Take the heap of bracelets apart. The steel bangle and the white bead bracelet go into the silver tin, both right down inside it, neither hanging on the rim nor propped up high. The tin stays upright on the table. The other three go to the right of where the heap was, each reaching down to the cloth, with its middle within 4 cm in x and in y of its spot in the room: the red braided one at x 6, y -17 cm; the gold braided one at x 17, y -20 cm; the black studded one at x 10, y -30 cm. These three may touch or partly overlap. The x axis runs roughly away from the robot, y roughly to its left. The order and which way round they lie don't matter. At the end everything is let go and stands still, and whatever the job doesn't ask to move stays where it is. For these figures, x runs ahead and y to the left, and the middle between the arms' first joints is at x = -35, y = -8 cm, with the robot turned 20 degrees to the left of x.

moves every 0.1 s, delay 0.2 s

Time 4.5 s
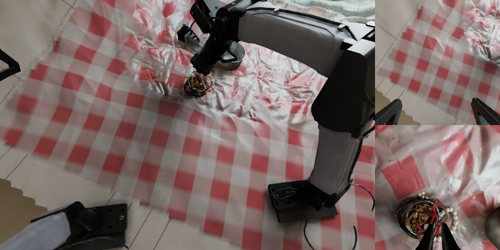C570 R514622345480595522563495578012 L419559294493587548599499515092

R501503499500499497500
R500503499500499497500
R501503499500499497500
R500503499
R501503499
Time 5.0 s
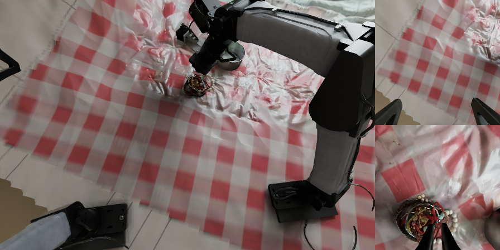C570 R513622346480595523563495578012 L419559294493587548599499515092

R501502499
R502501498
R501500498
hold
hold
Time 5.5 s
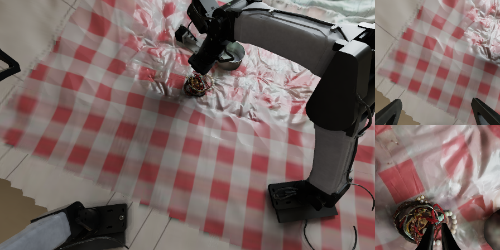C570 R513622346481596523562493578012 L419559294493587548599499515092

hold
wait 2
R499505499498500499500
R498510498
R498511498497501499500
R499513497497501498500
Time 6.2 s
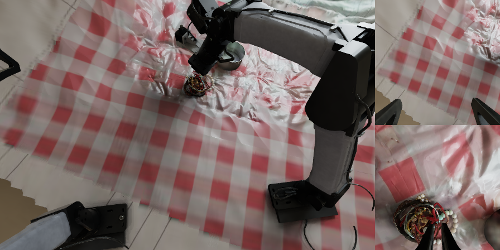C570 R513623346482596522562493578012 L419559294493587548599499515092

R500512498497501498500
R500511499497501498500
R501510499
R501509500
R501510499498501499500
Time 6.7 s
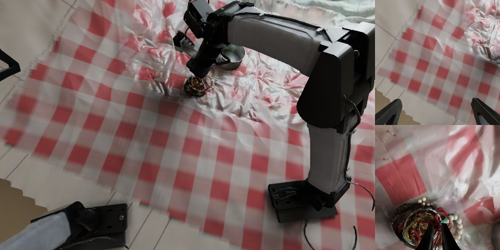C570 R513627345484597519561494579012 L419559294493587548599499515092

R501509499
R501509500
R501505500
R500503500
R500503500
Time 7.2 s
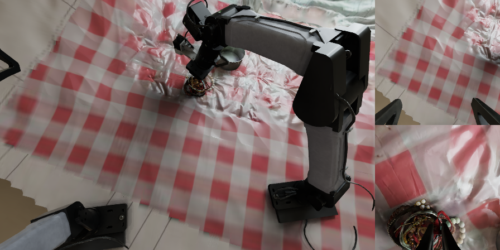C570 R513629345485597518561495579012 L419559294493587548599499515092

R500503500
R500503500
R501503500
R501503499
R501502499
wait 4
R501501500499501500487
R501501500499501500487
R501501500
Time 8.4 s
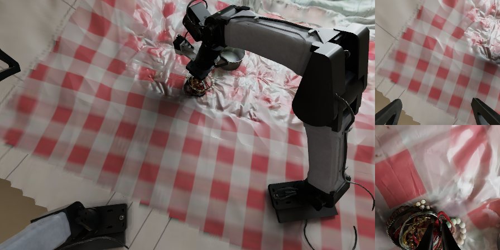C570 R513630345486597517561495579008 L419559294493587548599499515092

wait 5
R501499502
R503498503
R504496505
R506495506501499500499
R507492507502499501499
R508488507
R507481506504499502499
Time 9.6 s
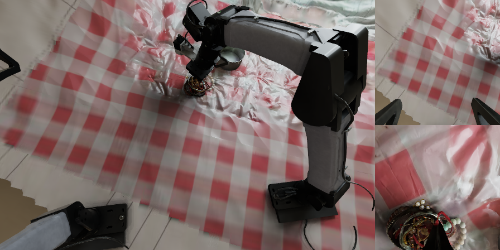C570 R513630345486598517562495578001 L419559294493587548599499515092

R506474505505499503499
R504468504506498504499
R505462503507498505499
R504463503507498505499
R502464504507498504499
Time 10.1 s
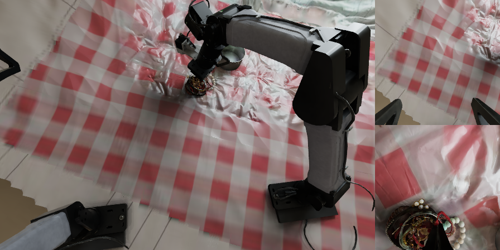C570 R514630346486598517563495578001 L419559294493587548599499515092

R500469504506498504499
R501473504505498504499
R501474504505498503499
R501474504505498503499
R500475503505498503499
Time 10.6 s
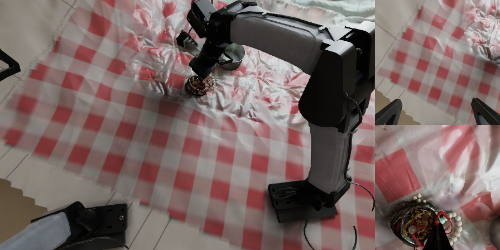C570 R515627346485597518563495578001 L419559294493587548599499515092

R500480502504499503499
R501489501
hold
R501507499
R500507499
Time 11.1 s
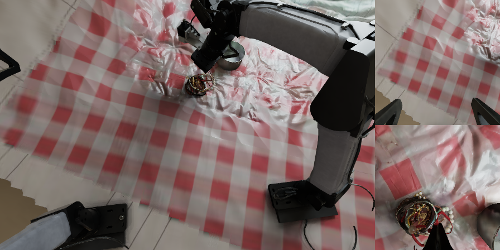C570 R515619347481595524562493578001 L419559294493587548599499515092

R499505500
R498504500
R498504500
R498504500
R498503501
R498503501
R498503501
R504502499
R510503497
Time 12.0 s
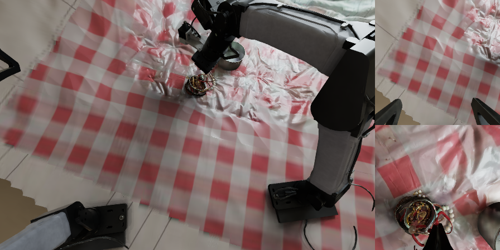C570 R516620347482596523562493578001 L419559294493587548599499515092

R523502493500502500499
R533493492502503501499
R539482493504504503499
R538475497506504504499
R535476498507504504499
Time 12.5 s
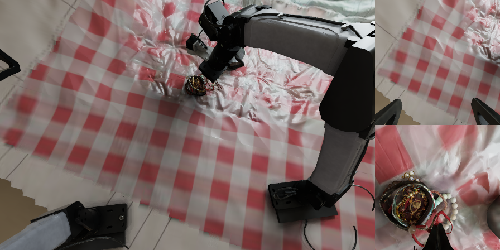C570 R524626342486597518564495577001 L419559294493587548599499515092

R535483495506504503499
R537488492504504503499
R537488492504504502499
R538489494504504502499
R536490494504503502499
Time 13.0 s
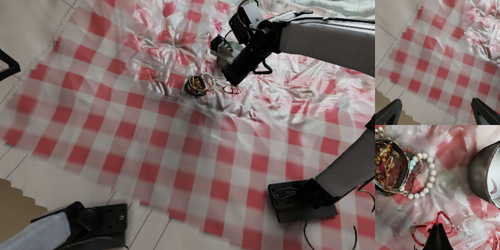C570 R541624337487597522570494571001 L419559294493587548599499515092

R533492494503502502499
R522492496503501501499
R513498499501500501499
R506503500500499500499
R505507500499499500499
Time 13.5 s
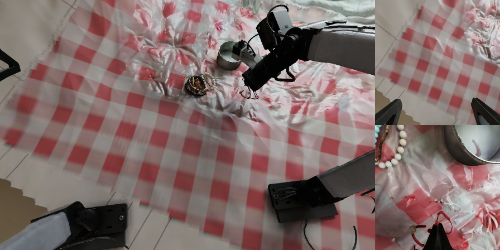C570 R556624334489597522574493566001 L419559294493587548599499515092

R505508499498500500499
R503511499497500499499
R502512499496499499499
R501515498495499499499
R501512499496499499499
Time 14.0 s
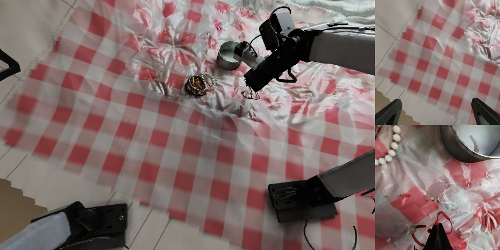C570 R557625334489597522575493566001 L419559294493587548599499515092

R500510500497500499499
R500509500497500499499
R500508501
R500507501
R500504502
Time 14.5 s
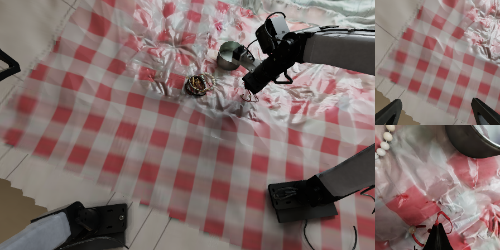C570 R558629333490598519574495567001 L419559294493587548599499515092

R500503502
R500503501
R500503501
R500502501
hold
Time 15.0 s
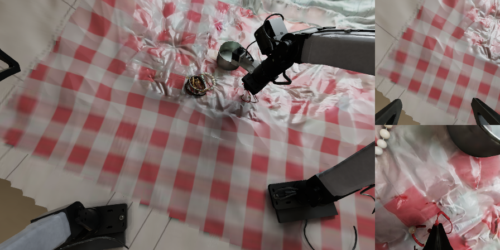C570 R558630333490598518574495567001 L419559294493587548599499515092

R499499502
R499498502
R499498502
R499498502
R500498501
hold
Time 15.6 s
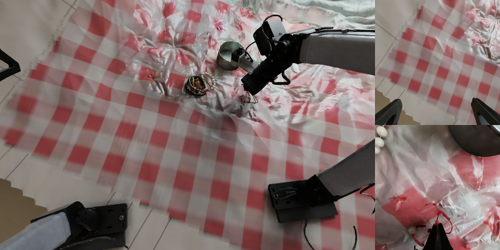C570 R558631334491598517574495567001 L419559294493587548599499515092

hold
hold
R500500499499500500514
R500500499499500500510
R500500499499500500507
R501501498
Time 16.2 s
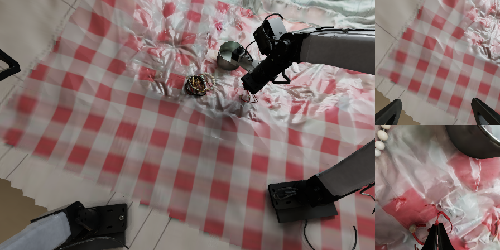C570 R558631334490598518574495567007 L419559294493587548599499515092

R500501498
R500501498
R500501498
R500501498
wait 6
R500494499501500501500
R500487499503500501500
R495475500506503504500
R490463501509506506500
R476461503509511508500
R463467505506516509500
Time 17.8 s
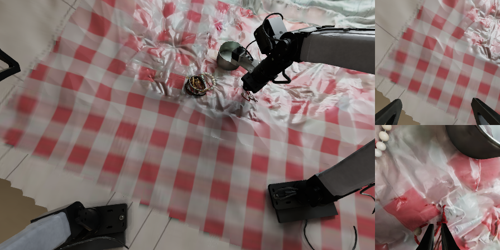C570 R557629334490598518575496566011 L419559294493587548599499515092

R458477505503516509500
R456483507501519509500
R458492507498521508500
R461498506496521507500
R459499506495522507500
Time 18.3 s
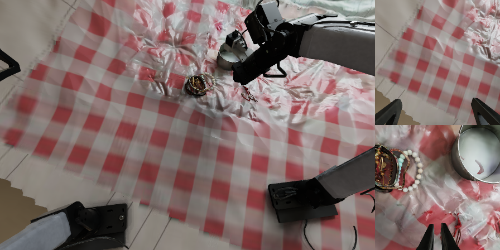C570 R544620336483595526584500555011 L419559294493587548599499515092

R459497506496522507500
R460497506496522506500
R459498505496522506500
R460498505496522505500
R463499505496521505500
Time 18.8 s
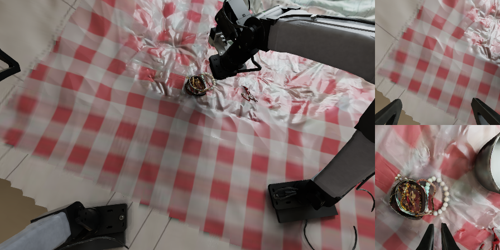C570 R526620338481595524593510536011 L419559294493587548599499515092

R476499503497516503500
R481500502498514502500
R484500503498512501500
R482500504499511501500
R482501502499509501500
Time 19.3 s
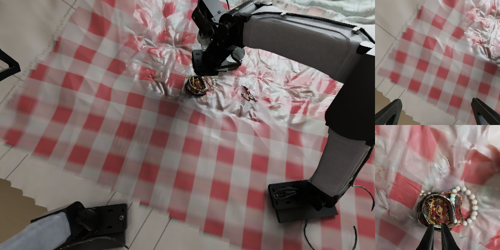C570 R514621339480595522597517518011 L419559294493587548599499515092

R486501501499508500500
R489500501500507500500
R492503502500505499500
R494505501500504499500
R494507502500504498500
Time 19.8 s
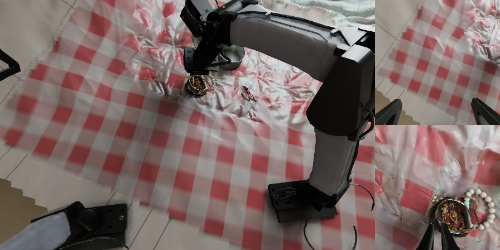C570 R508621340479596521598519510011 L419559294493587548599499515092

R494507501500503498500
R495504502500503498500
R496501501
R498499501
R498499501
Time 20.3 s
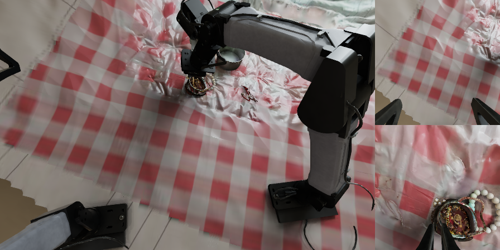C570 R506624340481596519598518507011 L419559294493587548599499515092

R498499501
R498499501
R498500501
R500500502
R501500503
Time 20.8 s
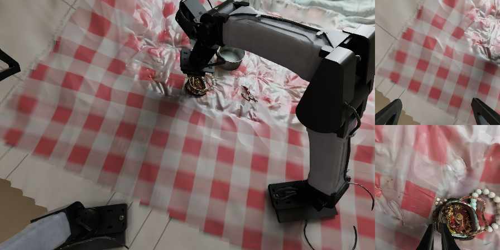C570 R506624340481596519598519506011 L419559294493587548599499515092

R502500504
R502500503
R501500502
hold
hold
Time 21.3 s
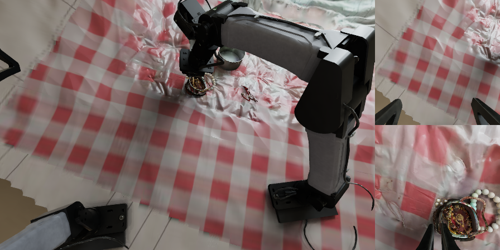C570 R506624340482596520598517505011 L419559294493587548599499515092

hold
R500506499500499500500
R501510497499498499500
R501512496
R502515496498498498500
R502517496498498498500
R501518496498498497500
R501516497498498498500
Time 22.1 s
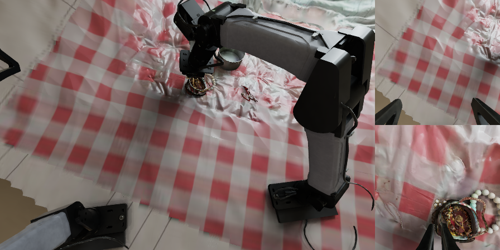C570 R506625340483597519599516505011 L419559294493587548599499515092

R501515497498498498500
R500512497498498498500
R499509498
R499507498
R498503499
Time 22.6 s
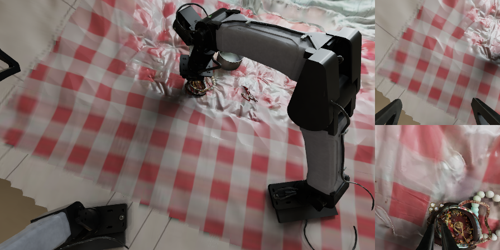C570 R507630340486598517599514505011 L419559294493587548599499515092

R498500500
R498500500
R498500499
R498500500
hold
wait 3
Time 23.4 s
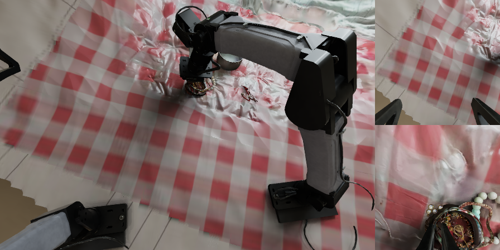C570 R507631339486598516599513505011 L419559294493587548599499515092

hold
hold
hold
R499500500500500501488
R499500500500500501488
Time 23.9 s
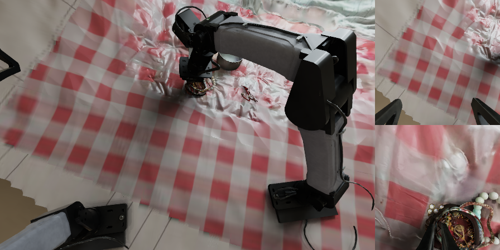C570 R507631339486598516599513507011 L419559294493587548599499515092

hold
hold
hold
hold
hold
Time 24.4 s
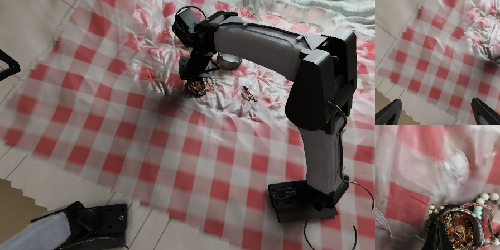C570 R506631339486598516599513507003 L419559294493587548599499515092

R501499498
R501497498
R501493498501500501498
R501489498
R501480498503500503498
R501471498504500504498
R501465498505500505498
R500460500506500506498
R499464501506500505498
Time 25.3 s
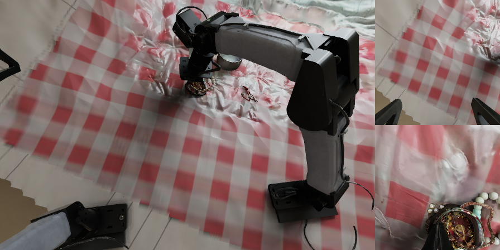C570 R507631339485597517599514507003 L419559294493587548599499515092

R499471501505500505498
R499478501503500503498
R500482500503500503498
R500481500503500503498
R500481500503500503498
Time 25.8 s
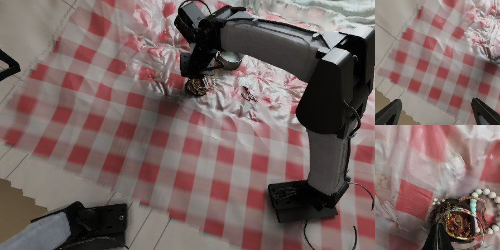C570 R506626339483597520598516507003 L419559294493587548599499515092

R499482501503500503498
R499486501
R499494500
hold
R500504499
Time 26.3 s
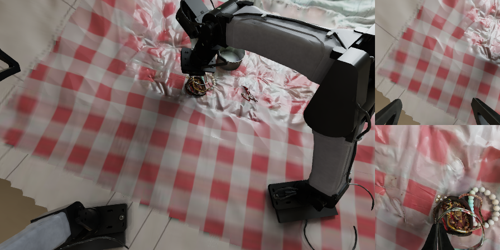C570 R506621339480595523598518508003 L419559294493587548599499515092

R500503500
R500502500
R499502500
R500502500
R500502500
R500502500
R500502500
hold
R502498502
R505493505501500501498
R511483510503500502498
R516474514505500503498
R525469523507501503498
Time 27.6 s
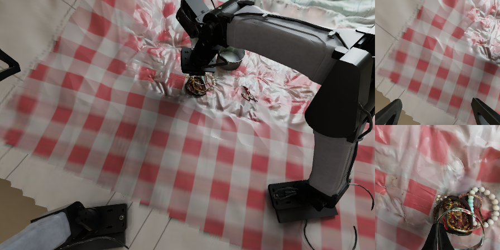C570 R506621339480595523598518508003 L419559294493587548599499515092

R532466530508501504498
R530472528507500503498
R530481528505500501498
R529489528504499500498
R528490528503498500498
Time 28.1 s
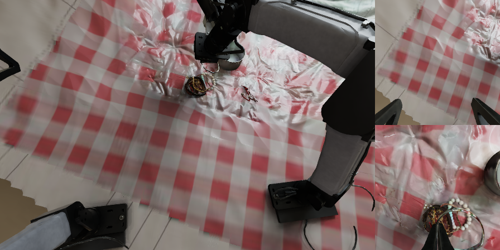C570 R516613348479593529598520507003 L419559294493587548599499515092

R530492532503499500498
R528493533
R526500529
R518508518
R515515512496498498498
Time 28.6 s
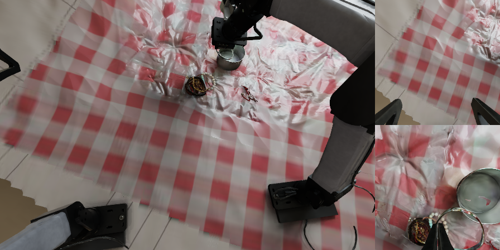C570 R528608360479591535598520507003 L419559294493587548599499515092

R512516509495498497498
R512514510496498498498
R513512510496499498498
R513512508496500498498
R509511506496500499498
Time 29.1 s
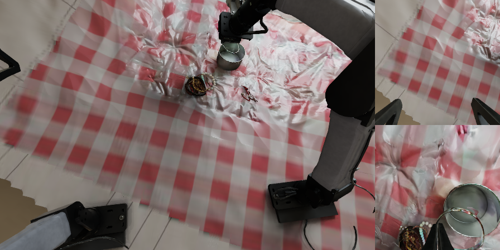C570 R534610365480591536598519508003 L419559294493587548599499515092

R508512504496499499498
R509512504495499499498
R510512506495500499498
R510513506495500499498
R508512503495500499498
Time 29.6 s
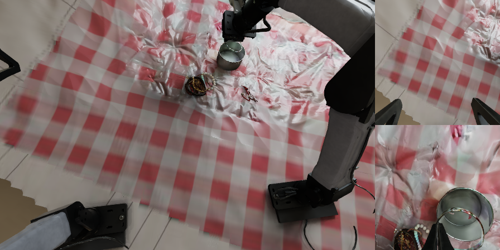C570 R536610368480591536598518509003 L419559294493587548599499515092

R505511501495500499498
R503510500496500499498
R503510500496500499498
R503511499496500499498
R503511499496500499498
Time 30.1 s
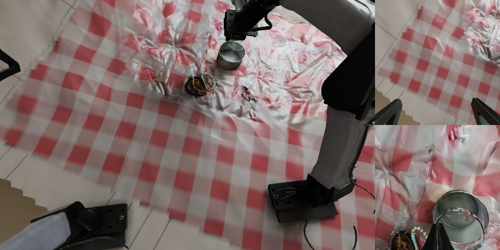C570 R538611369481592535598518508003 L419559294493587548599499515092

R503510499496500500498
R503506500
R502501500
hold
hold
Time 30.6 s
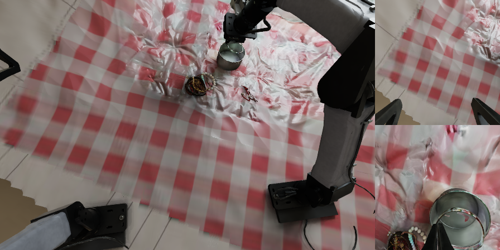C570 R539614369481593532598517508003 L419559294493587548599499515092

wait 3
R500505501500500499498
R502510501
R502522502497500498498
R503532502496500498498
R503534502496500498498
R503530503496500498498
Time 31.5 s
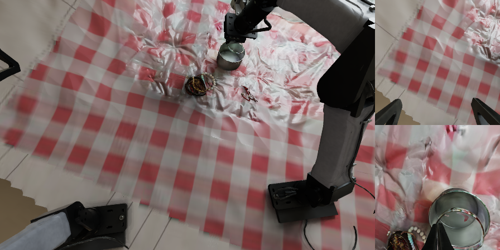C570 R539615369481594530598517508003 L419559294493587548599499515092

R503524505498500498498
R503523505498500499498
R503518506
R502512507500501500498
R501510508
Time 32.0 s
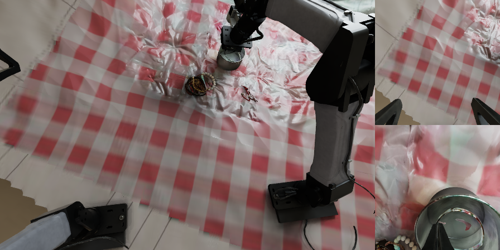C570 R540626368484596523599514507003 L419559294493587548599499515092

R501511508500500500498
R501509506
R501508506
R502508503500501499498
R502508503
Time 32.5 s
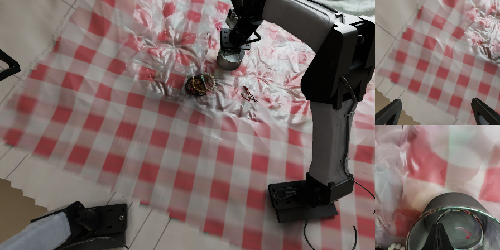C570 R540629369485596522599514507003 L419559294493587548599499515092

R502508503
R502507503
R502505503
R501505503
R501505503
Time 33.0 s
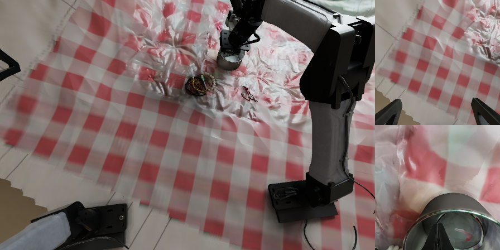C570 R540631369485597521599514507003 L419559294493587548599499515092

R502504504
R501504503
R501504503
R501502503
R501501502
R501501501
R501501500
R502502499
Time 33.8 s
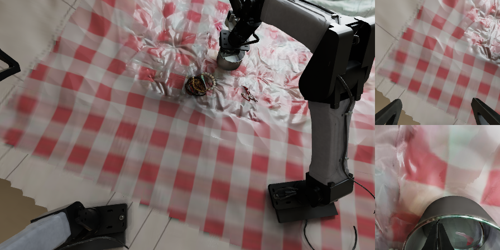C570 R540631370485596522599514507003 L419559294493587548599499515092

hold
hold
hold
R501501498
R500501498
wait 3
R500500499499500500514
R500499500499500500508
